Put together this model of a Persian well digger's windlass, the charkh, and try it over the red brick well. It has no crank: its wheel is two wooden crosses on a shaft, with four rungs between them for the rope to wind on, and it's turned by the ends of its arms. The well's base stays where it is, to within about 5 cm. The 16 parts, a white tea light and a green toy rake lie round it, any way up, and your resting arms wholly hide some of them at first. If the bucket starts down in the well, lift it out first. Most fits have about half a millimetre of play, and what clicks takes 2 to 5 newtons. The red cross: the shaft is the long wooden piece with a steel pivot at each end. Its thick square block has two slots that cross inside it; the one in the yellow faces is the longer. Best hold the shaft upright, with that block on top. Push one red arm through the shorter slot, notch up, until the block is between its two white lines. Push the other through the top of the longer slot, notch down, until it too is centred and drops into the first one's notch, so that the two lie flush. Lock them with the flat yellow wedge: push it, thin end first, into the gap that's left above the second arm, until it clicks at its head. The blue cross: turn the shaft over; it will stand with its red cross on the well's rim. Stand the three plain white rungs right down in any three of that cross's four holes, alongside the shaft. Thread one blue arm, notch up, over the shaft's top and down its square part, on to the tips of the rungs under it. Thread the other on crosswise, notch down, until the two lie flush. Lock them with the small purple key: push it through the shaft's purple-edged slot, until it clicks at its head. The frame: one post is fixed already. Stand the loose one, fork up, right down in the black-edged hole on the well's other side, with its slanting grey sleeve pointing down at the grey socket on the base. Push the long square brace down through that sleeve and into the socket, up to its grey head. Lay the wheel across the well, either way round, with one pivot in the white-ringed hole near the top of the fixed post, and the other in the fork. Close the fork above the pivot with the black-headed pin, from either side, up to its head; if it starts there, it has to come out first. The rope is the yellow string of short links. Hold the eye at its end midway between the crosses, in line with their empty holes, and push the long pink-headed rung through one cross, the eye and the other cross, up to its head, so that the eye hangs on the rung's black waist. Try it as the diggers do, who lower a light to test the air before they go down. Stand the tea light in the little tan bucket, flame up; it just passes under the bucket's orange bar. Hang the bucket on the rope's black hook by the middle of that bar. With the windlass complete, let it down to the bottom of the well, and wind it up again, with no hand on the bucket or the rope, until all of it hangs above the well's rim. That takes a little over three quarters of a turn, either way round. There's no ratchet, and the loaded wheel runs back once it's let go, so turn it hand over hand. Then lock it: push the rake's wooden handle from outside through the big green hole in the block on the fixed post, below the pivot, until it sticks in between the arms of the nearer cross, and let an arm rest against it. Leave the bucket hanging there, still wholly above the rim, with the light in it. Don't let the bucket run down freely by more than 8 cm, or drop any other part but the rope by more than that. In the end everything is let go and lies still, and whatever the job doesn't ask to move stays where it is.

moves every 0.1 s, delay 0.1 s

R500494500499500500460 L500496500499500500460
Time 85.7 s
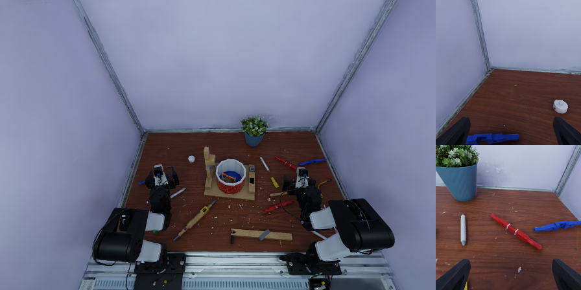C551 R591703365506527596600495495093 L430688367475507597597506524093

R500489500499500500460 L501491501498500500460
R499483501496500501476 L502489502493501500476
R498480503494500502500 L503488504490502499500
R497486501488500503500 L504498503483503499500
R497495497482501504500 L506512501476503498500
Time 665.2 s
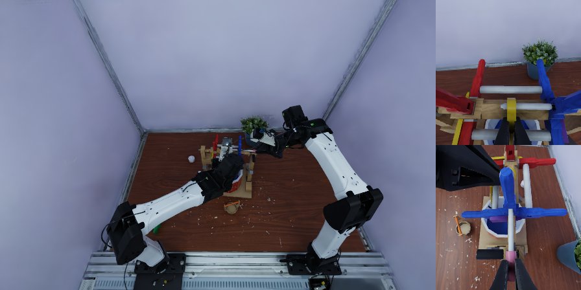C551 R537654366432571518512486598011 L508657366510537593599501489007

R496501501
R497501501
R498501501
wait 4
R497501501
R494501501499501499490
R494500501
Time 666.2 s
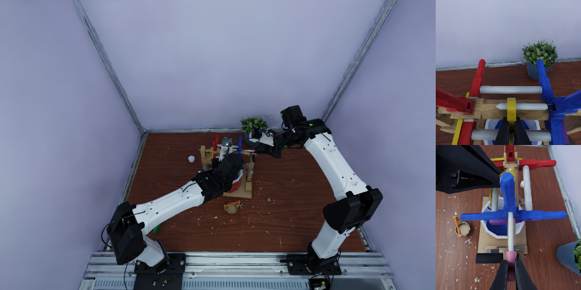C551 R535654366433571519512486598011 L508657366510537593599501489007

R492501501
R492501501
R492502501
R493502502
R495502502
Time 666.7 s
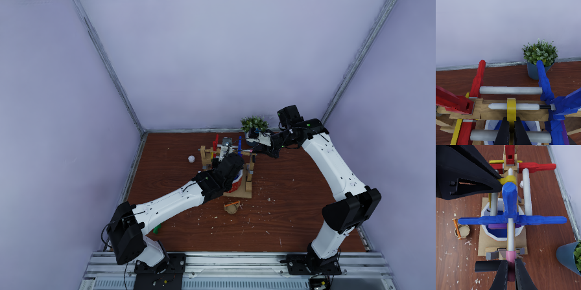C551 R533653366434572520513486598011 L508657366510537593599501489007

R497502502
R498502501
R498501501
R498502501
R498501501
hold
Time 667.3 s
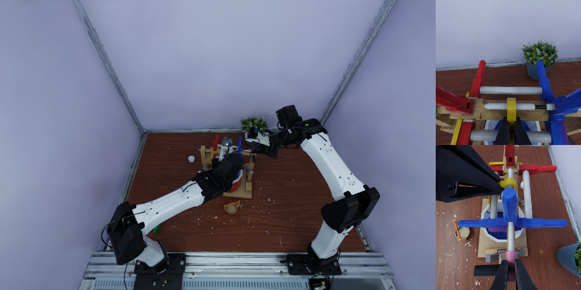C551 R532654366433572519513486598011 L508657366510537593599501489007

hold
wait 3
R498501500
R495501500498501500490
R494501500
R492501500497500500490
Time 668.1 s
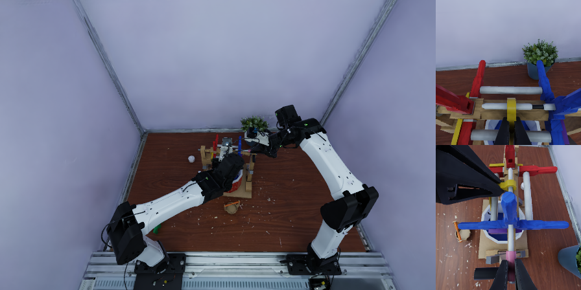C551 R531654366433572518513487598011 L508657366510536593599501490007

R492500501
R494500501
R498500499
R501501499
hold
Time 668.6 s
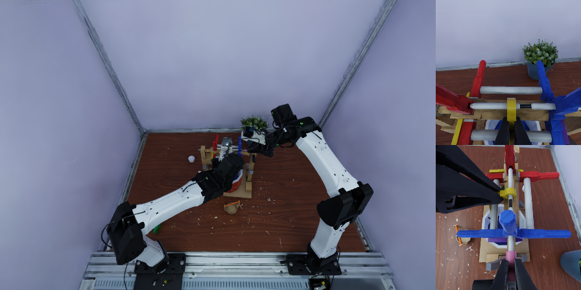C551 R528654367433572516512489599011 L507657366509536593599501490007

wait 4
R499500500
R496500501
R495500501
R494500501
R494500501
R493501502
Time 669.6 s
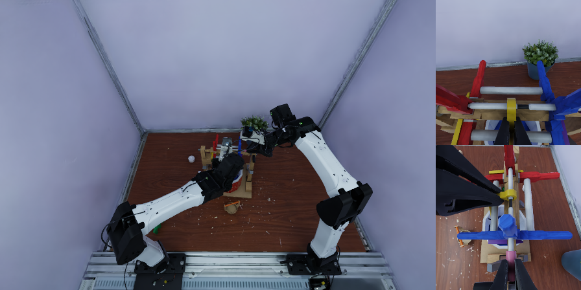C551 R527654367433572517513490599011 L508657366509536593599501490007

R492501502
R491501502
R491500502
R490500502
R489500502
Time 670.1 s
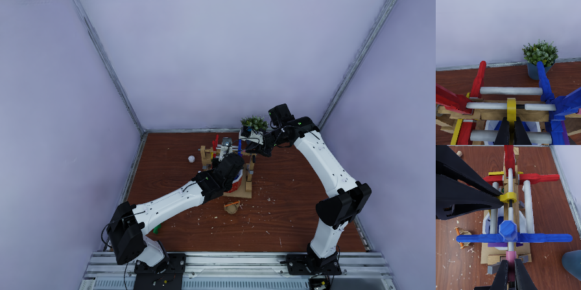C551 R526653367434573517514490599011 L508656366509536593599500490007

R489501501501498501490
R490501502
R492502502
R491502502
R491502502
R491502502
R491502502
R491502502
R493501502
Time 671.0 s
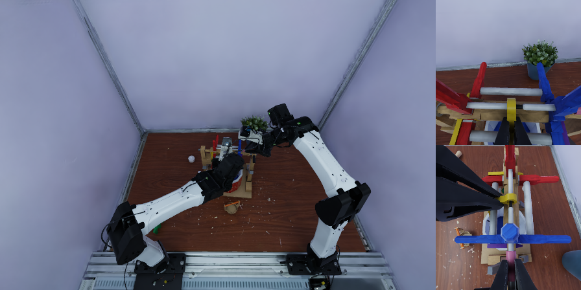C551 R525654367434573517514490599011 L508656366510536593599500490007

R498500501
hold
hold
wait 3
L499500500500502500494
L498501500500503500494
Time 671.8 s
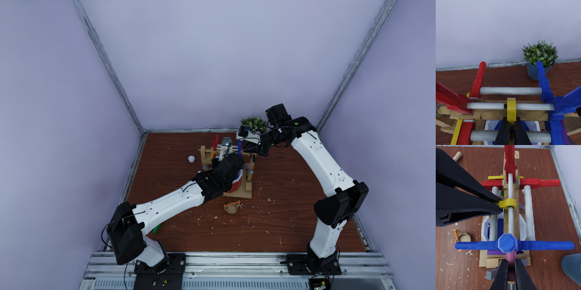C551 R524654367433572517513489599011 L508656366510536593599500490007

L498501500
L498501500
hold
hold
hold
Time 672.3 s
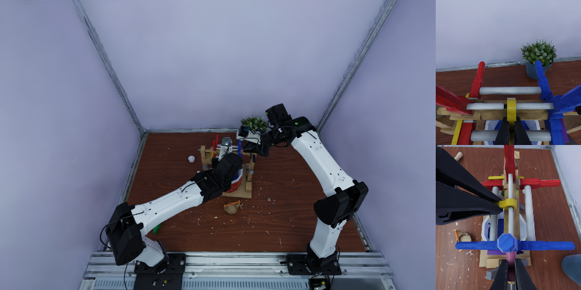C551 R524654367433572516513489599011 L508656366511537592599501488007

hold
hold
hold
hold
hold
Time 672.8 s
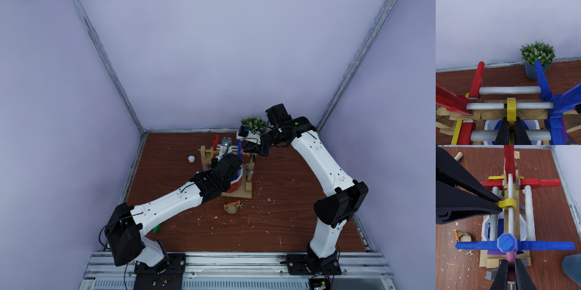C551 R524654367433572516513489599011 L508656366512536592599500487007

hold
R500500500500500499514 L500500500500500500514
R500500500500500499512 L500500500500500500512
R500500499500501499510 L500500500500500500509
R501497497 L499503500
R502495497 L499505500
